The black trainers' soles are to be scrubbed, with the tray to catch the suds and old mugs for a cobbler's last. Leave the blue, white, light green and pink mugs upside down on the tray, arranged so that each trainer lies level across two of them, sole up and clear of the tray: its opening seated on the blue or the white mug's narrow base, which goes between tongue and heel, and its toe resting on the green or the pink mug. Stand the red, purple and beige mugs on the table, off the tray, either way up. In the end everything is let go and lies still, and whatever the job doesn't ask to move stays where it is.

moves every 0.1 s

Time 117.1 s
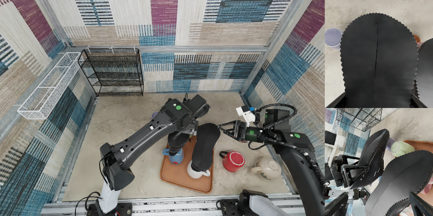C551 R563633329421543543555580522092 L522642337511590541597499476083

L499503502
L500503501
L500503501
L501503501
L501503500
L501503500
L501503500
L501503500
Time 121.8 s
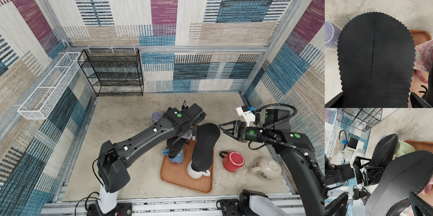C551 R563633329420542543555581522092 L522656339510591541597500477092

L500499500500500500460
L499499500500500500460
L500499500500500500460
L500499500500500500460
L501499500500500500460
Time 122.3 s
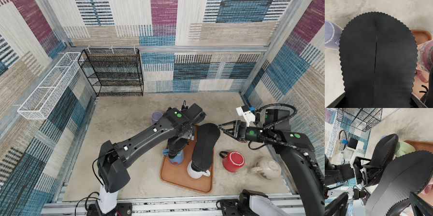C551 R563633329420542543555581522092 L521656339510591541597500477083

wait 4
L500495501
L500491501
L501488501
L503487502
L504488503
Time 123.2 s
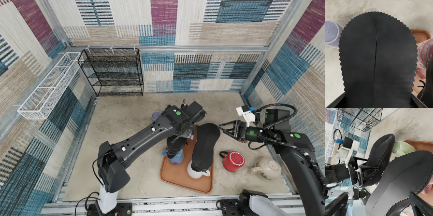C551 R563633329420542544555581522092 L520653338509591540597501477083

L505489504
L506495505
L506500505
L506504504
L506504505
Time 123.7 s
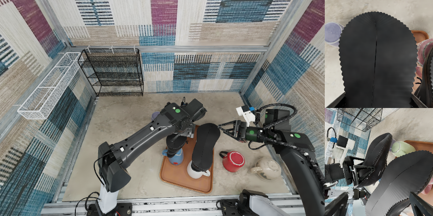C551 R563633329420542544555581522092 L520649337508591540597501477083

L507503506
L508503507
L508502506
L507500505502500498490
L505498504502500498490
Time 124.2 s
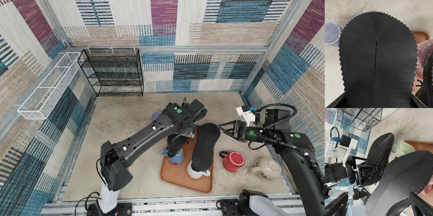C551 R563633329420542544555581522092 L521651338508592539597501477083

L503497503
L501498502
hold
hold
hold
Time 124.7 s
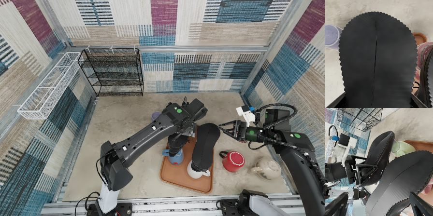C551 R563633329420542544555581522092 L522650339510591541597500477083

hold
L501505497501501502490
L504509495501501503490
L504513496501501503490
L503516496501501503490
L499518498500500503490
L496517498500500504490
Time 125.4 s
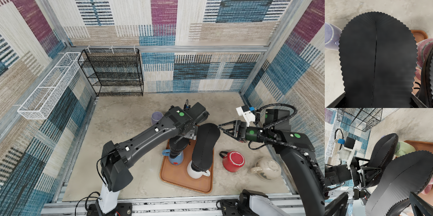C551 R563633329420542544555581522092 L523654338509591540597501476083

L496510499
L496505500
L496503499
L496502499
L496503498
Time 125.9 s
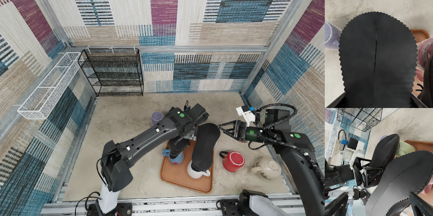C551 R563633329420542544555581522092 L523655338509591540597501476083

L495502498
L496502498
L497500498
L497500498
L497500499
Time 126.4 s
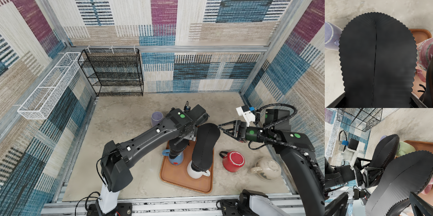C551 R563633329420542544555581522092 L523656338508591541597503476083

L497500499
L497500499
L497500499
L497500499
L498500499
L498500499
L498500499
L498500499499500500514
L498500499499500500511
L498500498500500500510
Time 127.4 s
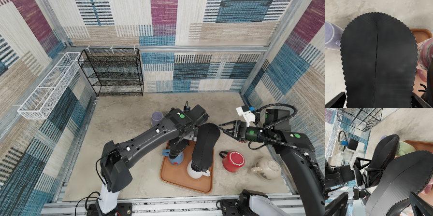C551 R563633329420542544555581522092 L523656338507591542597503476091

L500501498
L501502499
L503502501
L503502501
L503502500
L503502500
L503501500
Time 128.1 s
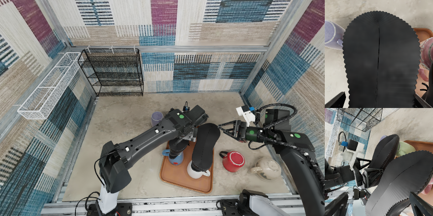C551 R563633329420542544555581522092 L522656337507591542597504476092

L502500501
L502500500
L502501500
hold
L504501499
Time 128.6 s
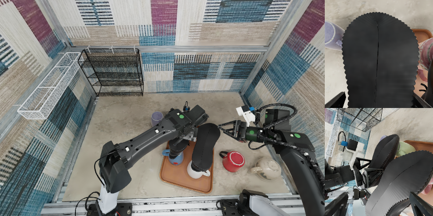C551 R563633329420542544555581522092 L522656337507590542597503476092

L506501498
L505501499
L505501499
L505501499
L505501499
L505501499
L503503499
L501506499
L499506499498500502500
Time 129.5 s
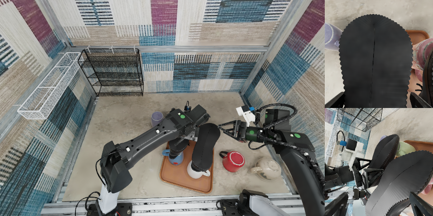C551 R563633329420542544555581522092 L524655337508590542597502476092

L499503499
hold
hold
hold
hold
L499493499500500501500
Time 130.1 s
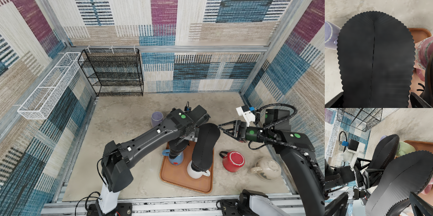C551 R563633329420542544555581522092 L523656337507591541597503476092

L498487499
L496483497499500502500
L493484495498500504500
L493482496498501504500
L494480498500502504500
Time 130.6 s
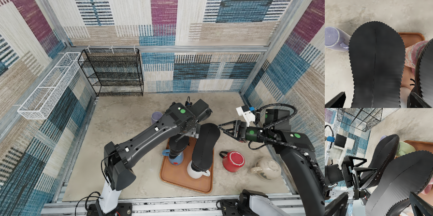C551 R563633329420542544555581522092 L524647337508590542597502476092

L496471497503504501500
L496464495506506499500
L496475495506505500500
L496485496504504501500
L494490498503502502500
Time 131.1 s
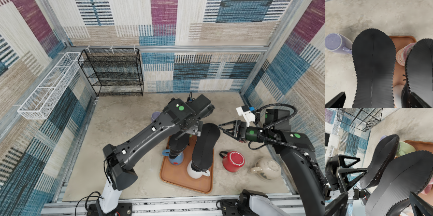C551 R563633329420542544555581522092 L525639336512589544596501473092

L493489500503502501500
L494489500504501501500
L495489501504501500500
L495490501504501500500
L496491500
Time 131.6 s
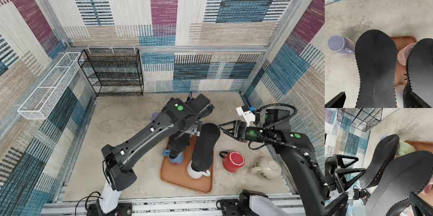C551 R563633329420542544555581522092 L524638336511588545596502472092

L497495500
hold
L502504501
L503504501
L503503501
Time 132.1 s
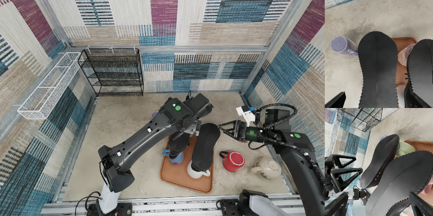C551 R563633329420542544555581522092 L523636336512587547596503471092

L502503501
L501503501
L501503500
L501502500
L501502500
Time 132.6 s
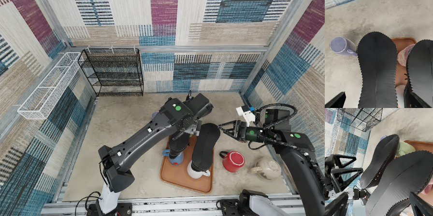C551 R563633329420542544555581522092 L523636336512587547596503471092

L501502500
L500502500
L501502500
L501502500
L500502500
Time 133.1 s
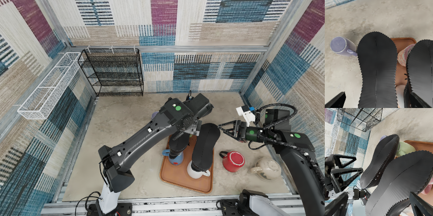C551 R563633329420542544555581522092 L523636336512587547596503471092

L500502500
L500502500
L500502500
L500502500
L500502500
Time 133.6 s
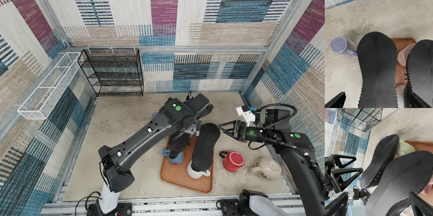C551 R563633329420542544555581522092 L523636336512587547596503471092

done
